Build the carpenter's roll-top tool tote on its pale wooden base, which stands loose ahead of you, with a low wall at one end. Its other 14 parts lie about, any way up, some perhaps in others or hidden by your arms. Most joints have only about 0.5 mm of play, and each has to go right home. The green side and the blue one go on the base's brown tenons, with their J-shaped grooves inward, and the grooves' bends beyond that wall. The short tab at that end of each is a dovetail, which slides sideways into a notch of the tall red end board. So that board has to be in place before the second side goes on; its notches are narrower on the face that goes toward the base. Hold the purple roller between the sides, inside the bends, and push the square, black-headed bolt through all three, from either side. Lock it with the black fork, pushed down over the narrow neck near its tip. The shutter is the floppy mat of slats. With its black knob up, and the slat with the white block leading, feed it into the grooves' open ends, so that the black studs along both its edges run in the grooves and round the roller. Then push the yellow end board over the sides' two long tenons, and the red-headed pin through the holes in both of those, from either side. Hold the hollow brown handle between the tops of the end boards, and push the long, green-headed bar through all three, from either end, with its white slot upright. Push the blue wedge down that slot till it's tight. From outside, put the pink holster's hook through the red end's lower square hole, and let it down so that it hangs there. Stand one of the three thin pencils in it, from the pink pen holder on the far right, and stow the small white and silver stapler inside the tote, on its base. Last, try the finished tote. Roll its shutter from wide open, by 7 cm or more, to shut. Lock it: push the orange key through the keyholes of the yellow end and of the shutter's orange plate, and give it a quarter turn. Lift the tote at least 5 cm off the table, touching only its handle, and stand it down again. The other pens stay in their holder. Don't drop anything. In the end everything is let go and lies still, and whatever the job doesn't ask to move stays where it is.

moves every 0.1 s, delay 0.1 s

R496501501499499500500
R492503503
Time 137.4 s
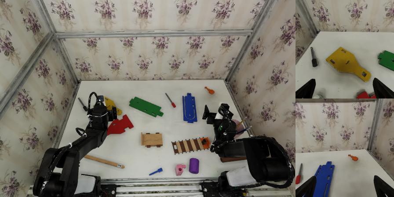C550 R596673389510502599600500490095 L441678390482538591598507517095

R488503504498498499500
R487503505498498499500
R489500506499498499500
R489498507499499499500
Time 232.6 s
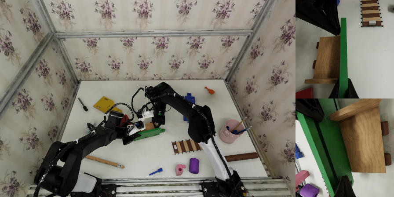C550 R515695367488594469502532595000 L492695357571566527525512404011

R500491499 L502509477489510500490
R499491498 L502509477489510499490
R500493497 L502508477489510499490
R501494496 L502508476489511499490
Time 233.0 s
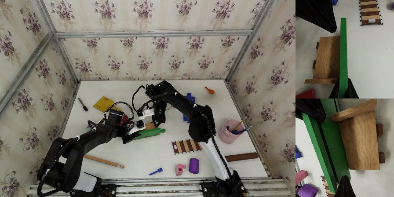C550 R515693369487595470502530595000 L492696358571567524521512403011

R502496495 L502507476489509499490
R502497496 L503507474488508498490
R502499496 L503507473488507498490
R503501496 L503507473488506498490
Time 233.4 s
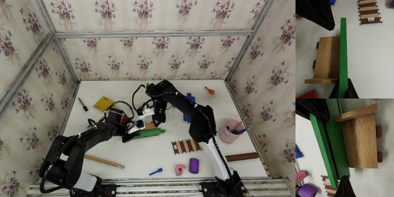C550 R514692369486595471502529596000 L492696359571567522518513402011

R503501496 L503506474488506498490
R503501497 L502506477489505498490
R503501496 L501506480491504499490
R502501496 L501505485493502500490
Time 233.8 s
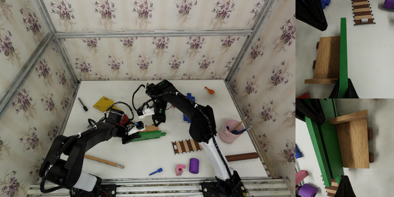C550 R514692369486595471502529596000 L492697356573567516514508401011

R502501496 L500504489495501500490
R503501497 L499503493496501501490
R503501497 L499503495
R503501497 L499503496
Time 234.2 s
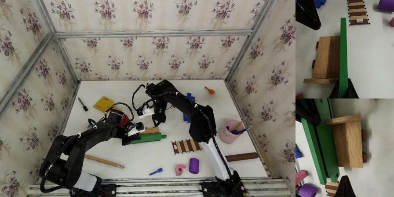C550 R514692369486595471502529596000 L492697353573567512513503401011

R502501496
R502501496
R503501496
R503501497
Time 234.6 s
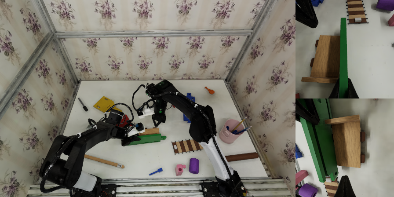C550 R514692369486595471502529596000 L492698352573567511513502401011

R503501497 L501501500500501500490
R502501496 L501501499500502500490
R502501496 L501500501
R503501497 L500500502500503500490
R503501497 L499500503
R503501497 L499500503499503500490
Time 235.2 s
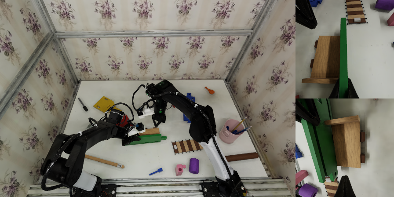C550 R514692369486595471502529596000 L493698353574567509510502400011

R502501496 L498500503
R503501496 L498500504
R503501497 L497500503500501500490
R502501497 L497500503
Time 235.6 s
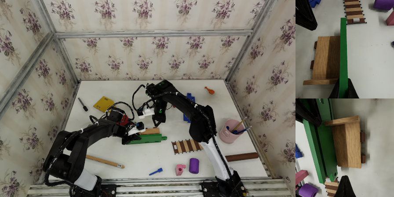C550 R515692368486595471502530595000 L493698353574567506507501400011

R501499498 L497500502
R501499498 L498500502
R502499498 L498500502
R502499498 L498500502
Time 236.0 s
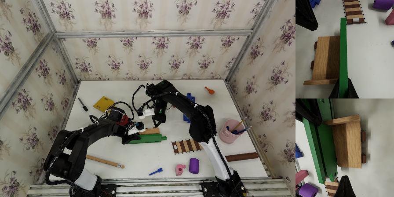C550 R515692368486595471502530595000 L493697354574567506507501400011

R502499498 L498500502
R501499498 L498500502
R501499498
R502499498
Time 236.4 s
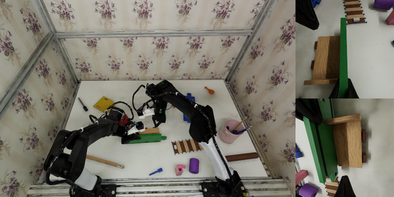C550 R515692369486595471502529596000 L492697354574567506507501400011

R503500497
R503501496
R502501496
R503501496
R503501496
R503501496
R503501496 L500500501499499500490
R503501497
R503501497 L500500501499498500490
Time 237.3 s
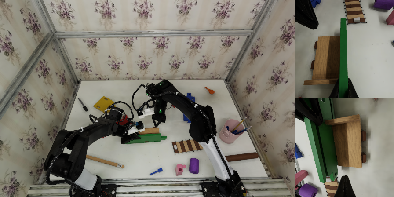C550 R514692369486595471502529596000 L492697354574567506507501400011

R503501496
R503501496
R503501496
R502501497
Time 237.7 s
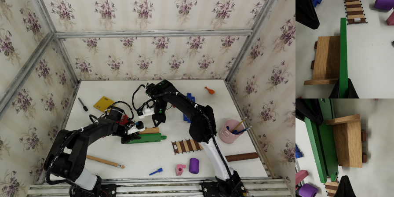C550 R514692369486595471502529596000 L492697354574567506508501400011

R502500497 L500501500500499500531
R502500497 L499501500501499500531
R502500497 L499501500501499500523
R502500497 L499502498
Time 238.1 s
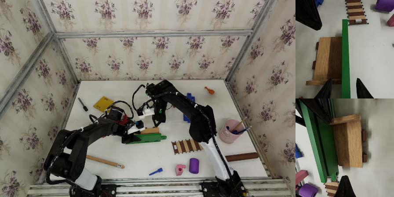C550 R514692369486595471502529596000 L492697355574566507509501400040

R502500497 L498503497
R502500497 L498503496
R502500497 L494498496
R503500497 L489492498
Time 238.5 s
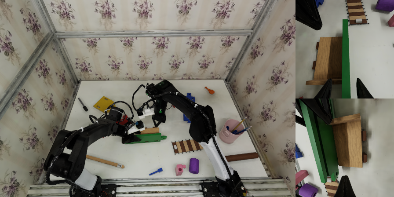C550 R514692369486595471502529596000 L492697355574566508509501400041

R503500497 L485489497
R502500497 L485487496
R502500497 L487485496
R502500497 L487483496500503501500
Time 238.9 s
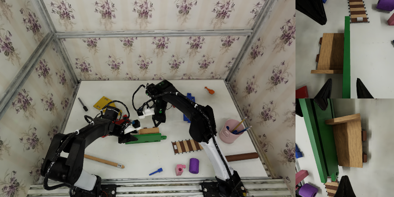C550 R515692369486595471502529596000 L487694355574567510512501401041

R502500498 L488482496499501502500
R502500497 L490481496498498503500
R502500497 L489481498496494504500
R502500497 L487482500495490506500
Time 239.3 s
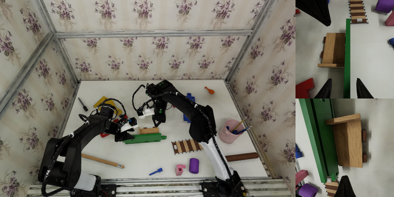C550 R515692369486595471502529596000 L484688355573567511514501401041

R502500498 L480485505492485509500
R502500498 L474487508491481511500
R502500497 L467490511490478512500
R502499497 L462493512489477513500
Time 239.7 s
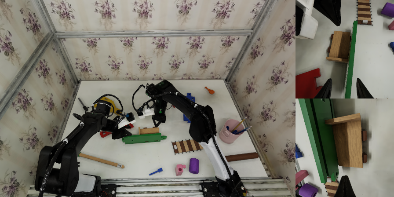C550 R515692369486595471502530595000 L478683357567572519529498404041

R502499497 L456496512488477514500
R502499498 L453498512488477514500
R502499498 L450502511488478513500
R502499497 L450507509488479513500
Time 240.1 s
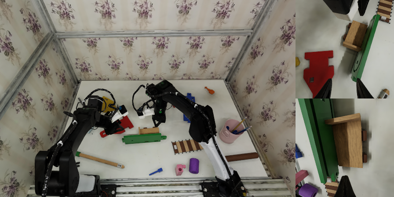C550 R515692369486595471502530595000 L467680362556579527549496413041

R502499497 L460509506489484511500
R502499497 L461509505490486510500
R502499498 L459508507490486510500
R502499498 L458508508491486510500
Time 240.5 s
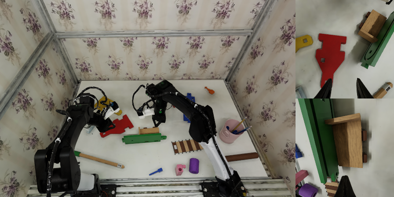C550 R515692369486595471502530595000 L454681365544585530564494423041

R502499498 L457509508491486510500
R502499497 L455511506491486510500
R502499497 L454511507491486509500
R502499497 L453513507491486509500
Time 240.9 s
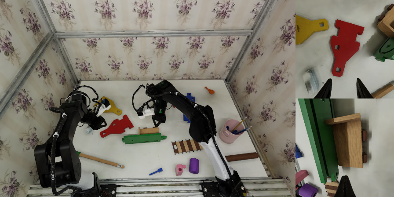C550 R515692369486595471502530595000 L440683368532589531577495436041

R502499498 L453514507491487509500
R502499498 L454515507491487509500
R502499497 L457517507491487509500
R502499497 L462519506492489509500
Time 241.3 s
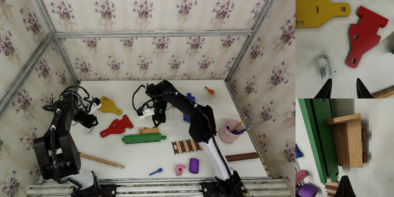C550 R515692369486595471502530595000 L427686371523593529585496448041

R502499497 L467518505493490508500
R502499498 L470515506495492507500
R502499497 L477510506496494506500
R502499498 L483510506497496506500
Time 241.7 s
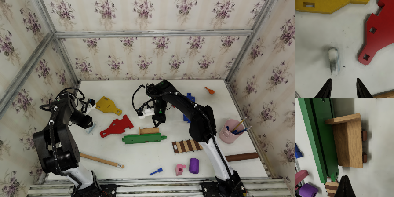C550 R515692369486595471502530595000 L419691372517595526589497455041

R502499497 L488512505497497505500
R502499497 L490514505497497504500
R502499497 L491516503497498504500
R502499498 L492517502496498503500
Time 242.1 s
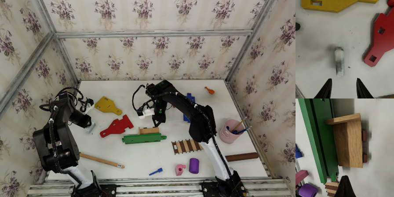C550 R515692369486595471502530595000 L418692373514595527590499457041

R502499498 L493518500496498503500
R502499497 L493520499495498503500
R502499497 L494518498495498503500
R502499497 L495514498495499503500
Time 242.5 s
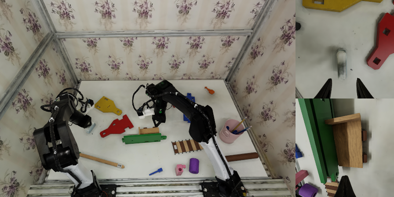C550 R515692369486595471502530595000 L417694374513595528591500458041

R502499498 L495511498496499503500
R502499498 L496511498496499502500
R502499498 L496511497496499502500
R502499497 L497510497495499502500
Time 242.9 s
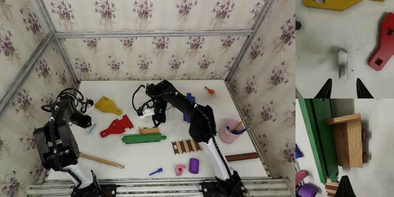C550 R515692369486595471502530595000 L417695374512595528591500459041

R502499497 L497509497496500502500
R502499497 L498506497497500501500
R502499498 L499502498
R502499498
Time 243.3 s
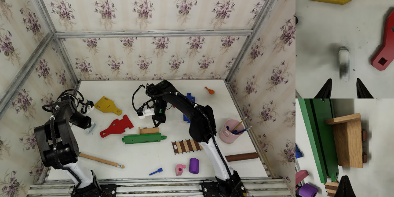C550 R515692369486595471502530595000 L415697374511596525591500460041

R502499498
R502499497
R502499497
R502499497
R502499498 L504509502
R502499498 L506518505
R502499497 L506524507
R502499497 L505525510
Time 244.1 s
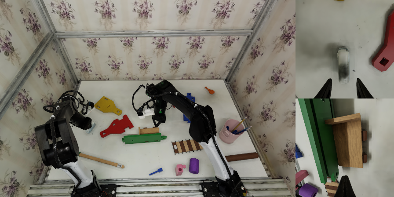C550 R515692369486595471502530595000 L416702373512597522591498459041

R502499497 L502520512
R502499498 L500518512503500501500
R502499498 L500515511503500501500
R502499497 L500513510503500501500
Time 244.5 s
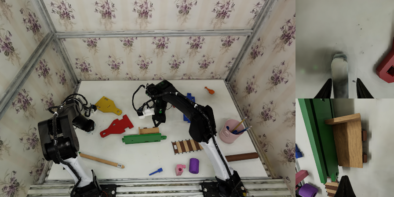C550 R514692369486595471502530596000 L417708374512597521591498459041

R503499497 L501507508503500501500
R503500497 L500503507503499501500
R503500497 L500500506503499501500
R502500496 L500500505
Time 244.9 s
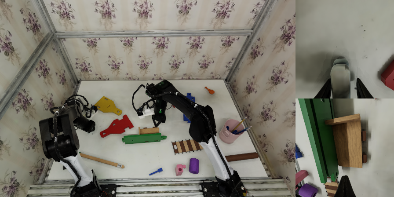C550 R514692369486595471502529596000 L417711375512597522591499459041

R503500497 L501500505
R503500497 L501499504
R503500497 L501499504
R502500496
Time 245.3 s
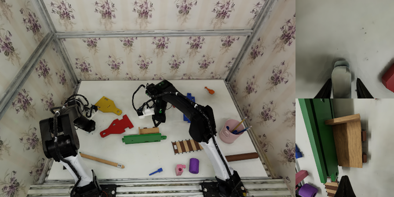C550 R514692369486595471502529596000 L418711376511596524591499459041

R502500496 L499500501500500501469
R503500497 L500500500500500500469
R503500497 L500500500500500500484
R503500497 L500500500500500500489
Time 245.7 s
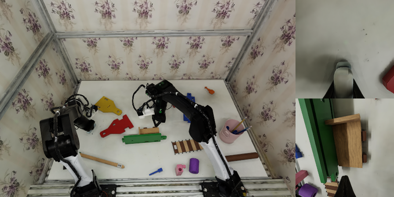C550 R514692369486595471502529596000 L417711377511596524591500460022

R502500497 L500500500500500500489
R503500497 L500500500500500500489
R503500497
R503500497
R502499497 L500492500
R502499497 L500485500
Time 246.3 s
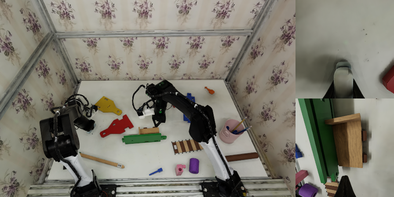C550 R515692369486595471502530596000 L417711377511596524591500460022

R502499497 L500477500
R502499497 L500469501
R502499497 L499471503
R502499497 L499476502
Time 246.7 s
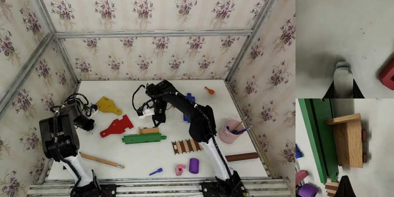C550 R515692369486595471502530595000 L417708376511597522591499460022

R502499497 L500483501
R502499497 L500486500
R502499497 L499486502
R502499497 L499486502
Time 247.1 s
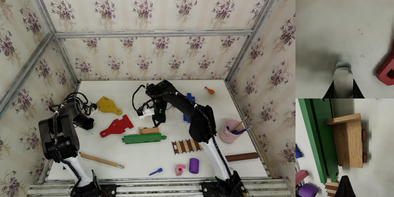C550 R515692369486595471502530595000 L418707376511597522592498460022

R502499498 L499487503503500501490
R502499498 L499490503
R502499498 L499495502
R502499497
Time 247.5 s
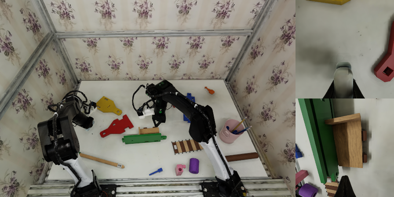C550 R515692369486595471502530595000 L417703377510596525592500460022

R502499497
R502499497
R503499498
R503499498
R502499497
R502499497
R502499497
R502499497
R502499497
R509497499500501501500 L501491500500502500490
R516495501501501502500 L503480500500504500490
R524491504504502506500 L514472498500509500490
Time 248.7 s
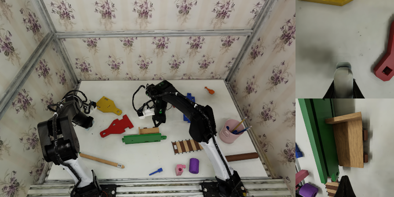C550 R516693367488594469502532595000 L417702377511596524591500460022

R527484515509504512500 L526468495500514500490
R518483522513503515500 L529473492499514500490
R508486533519502519500 L535478490499515499490
R500492538522501521500 L538482490499515499490
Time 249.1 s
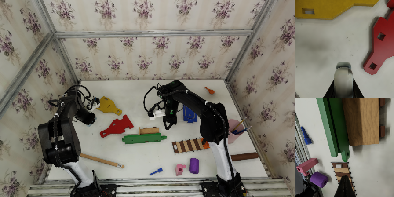C550 R530689363487592463510539592000 L423693378512596524587502450022

R502495539523502522500 L544484489499516499490
R495495540523501520500 L533486492500512499490
R497493543525502521500 L533487493500511499490
R497492544526502521500 L535488493500511499490
